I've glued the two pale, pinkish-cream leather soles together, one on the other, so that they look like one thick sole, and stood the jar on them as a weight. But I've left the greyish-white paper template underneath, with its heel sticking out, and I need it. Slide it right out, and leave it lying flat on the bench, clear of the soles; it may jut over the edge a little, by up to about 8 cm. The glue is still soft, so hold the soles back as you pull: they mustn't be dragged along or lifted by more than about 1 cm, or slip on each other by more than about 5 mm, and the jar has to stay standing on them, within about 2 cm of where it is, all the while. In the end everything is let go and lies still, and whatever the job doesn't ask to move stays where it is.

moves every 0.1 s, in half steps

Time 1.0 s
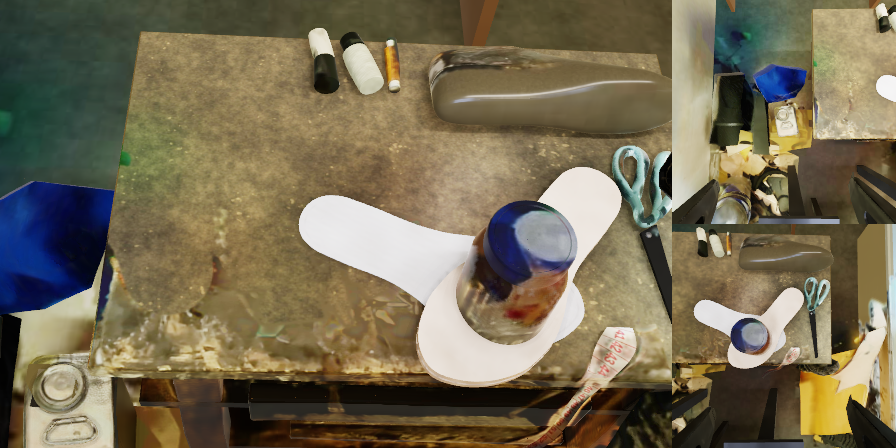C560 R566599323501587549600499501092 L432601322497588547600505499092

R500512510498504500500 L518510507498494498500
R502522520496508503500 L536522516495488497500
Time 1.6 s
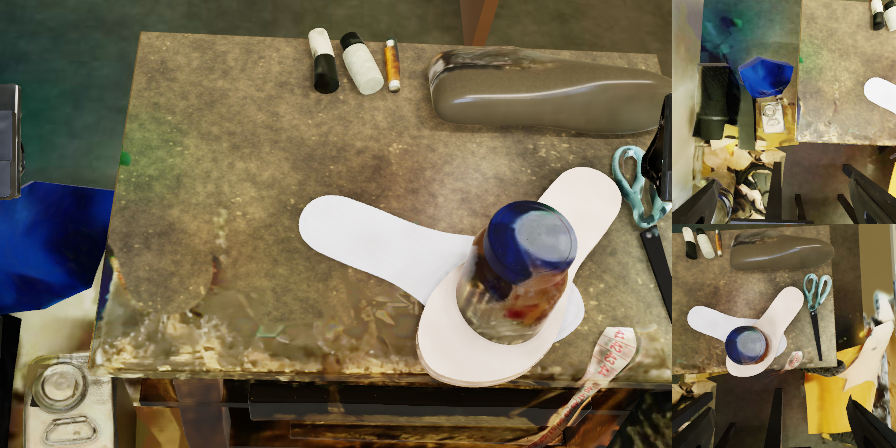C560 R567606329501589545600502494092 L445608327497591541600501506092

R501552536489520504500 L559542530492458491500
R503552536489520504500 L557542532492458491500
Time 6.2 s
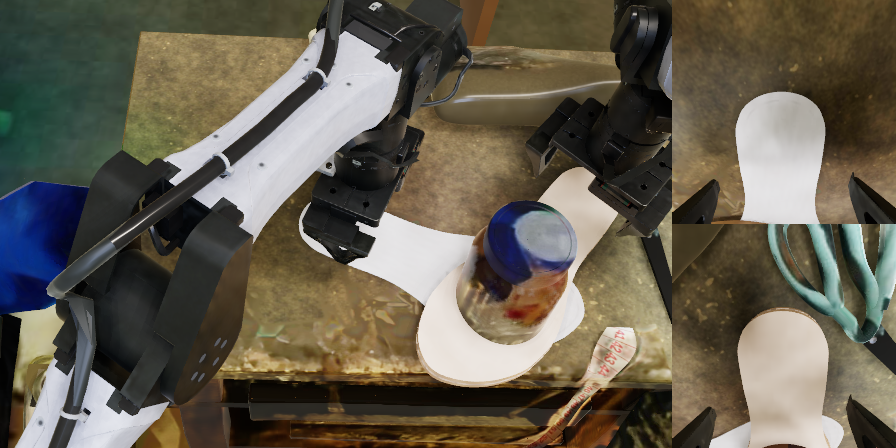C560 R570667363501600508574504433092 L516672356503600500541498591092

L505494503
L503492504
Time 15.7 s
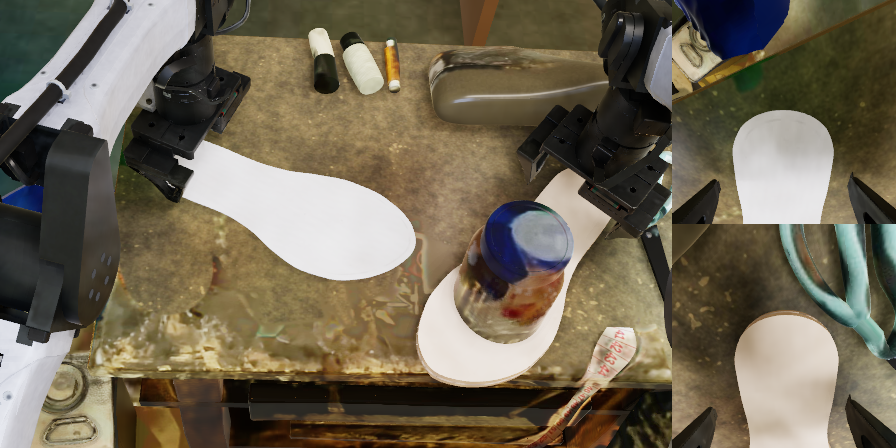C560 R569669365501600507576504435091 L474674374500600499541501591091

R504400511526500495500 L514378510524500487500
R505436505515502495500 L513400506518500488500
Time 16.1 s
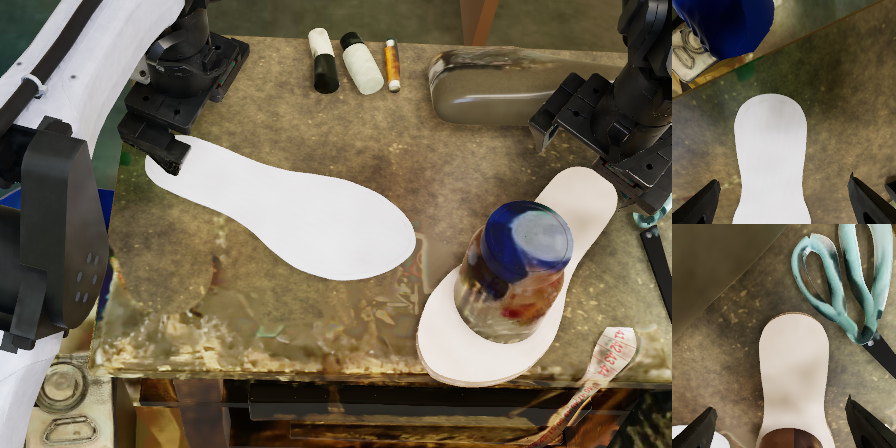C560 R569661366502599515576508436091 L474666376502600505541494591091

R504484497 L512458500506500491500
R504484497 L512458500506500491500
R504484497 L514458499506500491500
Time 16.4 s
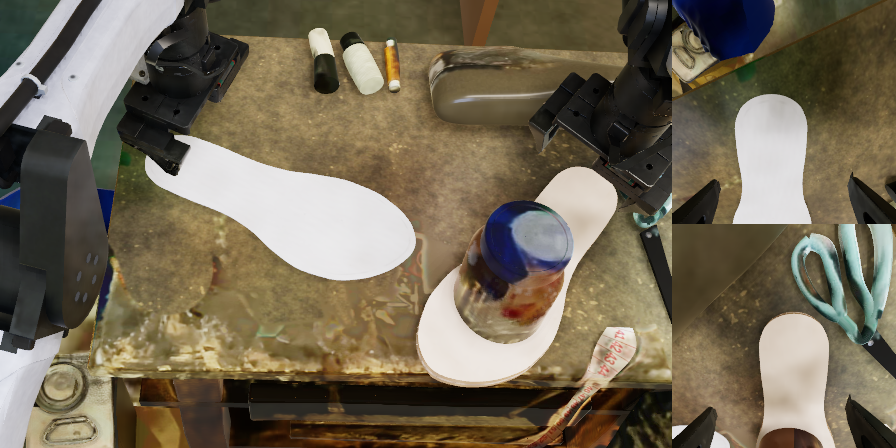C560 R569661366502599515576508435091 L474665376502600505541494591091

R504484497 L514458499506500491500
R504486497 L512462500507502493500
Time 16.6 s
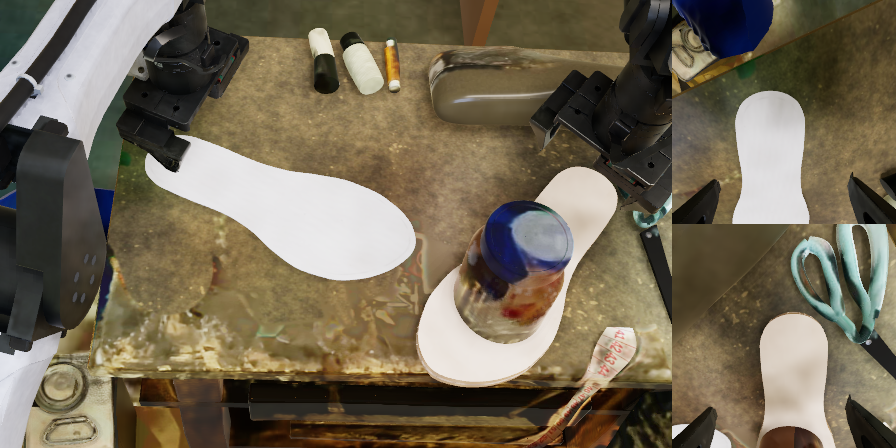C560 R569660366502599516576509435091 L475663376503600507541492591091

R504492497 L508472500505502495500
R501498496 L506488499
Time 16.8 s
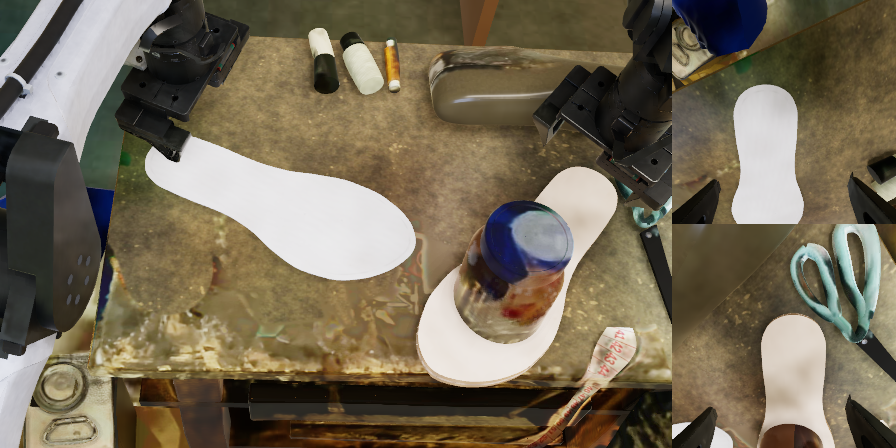C560 R569659367503599517575509435091 L475660376505599509541490591091

R501504496 L504504497
R499506496 L502508498
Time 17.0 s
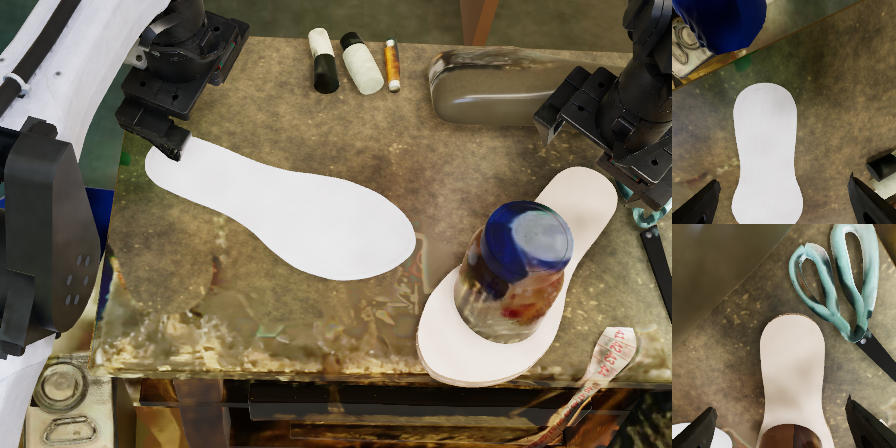C560 R569659366503599516575509435091 L475659376505599509541489591091

R500504498 L502508498
L502508498
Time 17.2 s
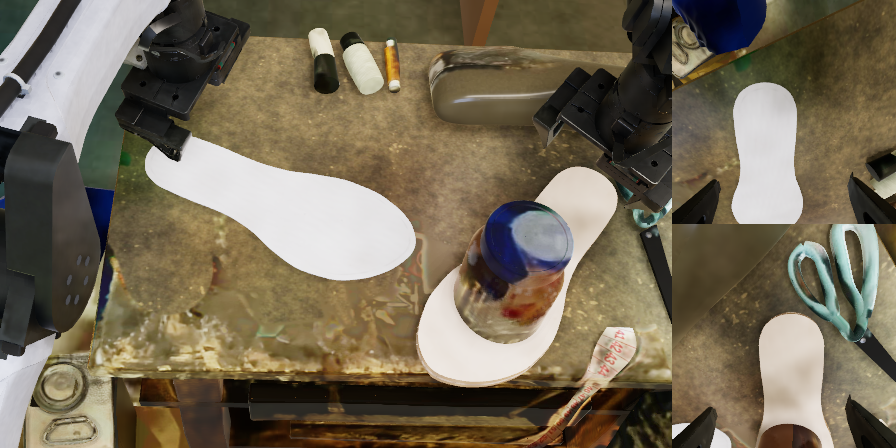C560 R569659366503599516575508435091 L475659376505599509541489591091

L502508498
L500508498
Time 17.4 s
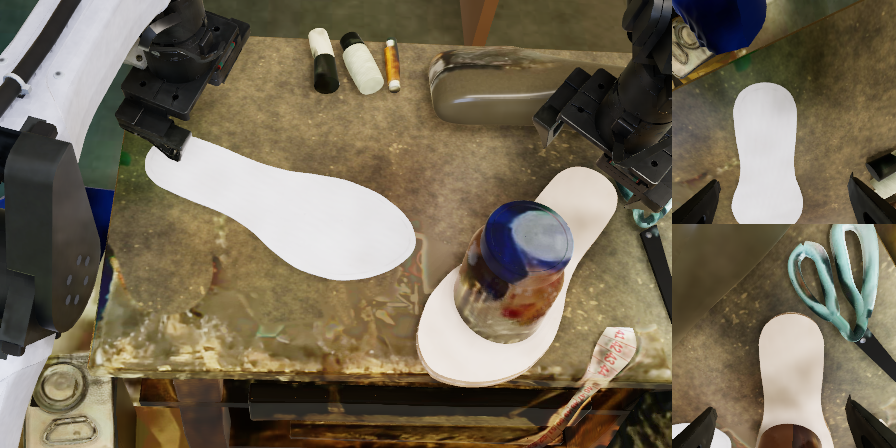C560 R569659366503599516575508435091 L475659376505599509541489591091

L500508498
L500508498
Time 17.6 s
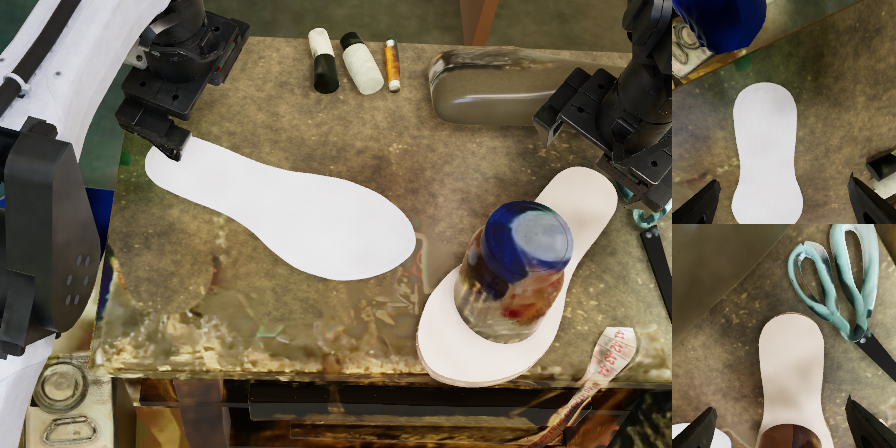C560 R569659366503599516575508435091 L475659376505599509541489591091

L500508498
L500508498
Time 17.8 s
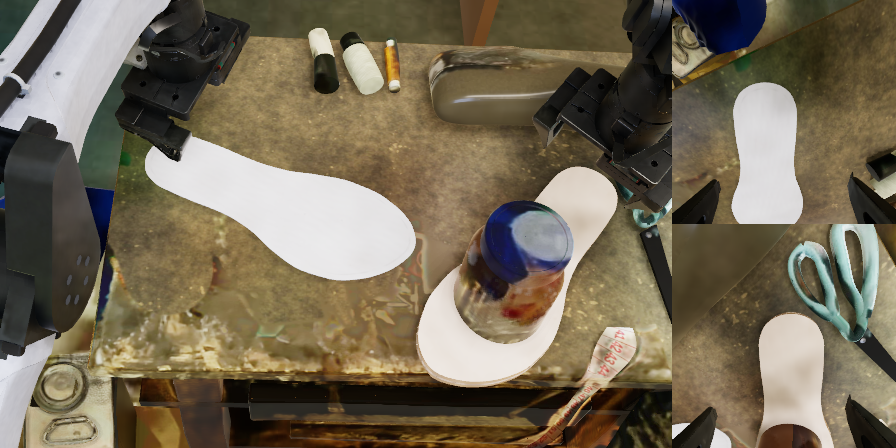C560 R569659366503599516575508435091 L475659376505599509541489591091

L500508498
L500508498
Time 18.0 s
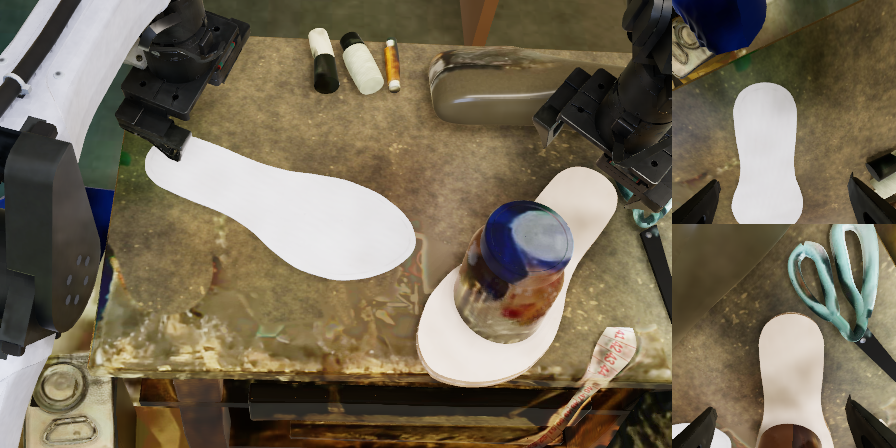C560 R569659366503599516575508435091 L475659376505599509541489591091

L500508498
L500508498
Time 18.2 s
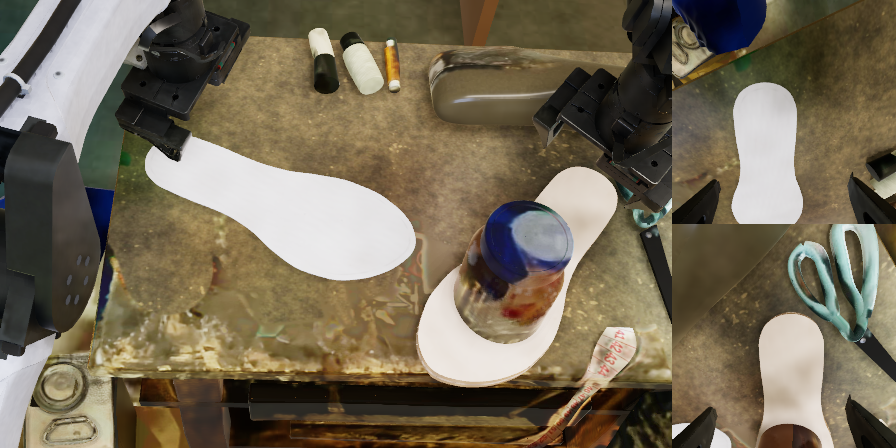C560 R569659366503599516575508435091 L475659376505599509541489591091

L500506498
L500506498
L500506500
L500506498
L500506500
L500506500
done
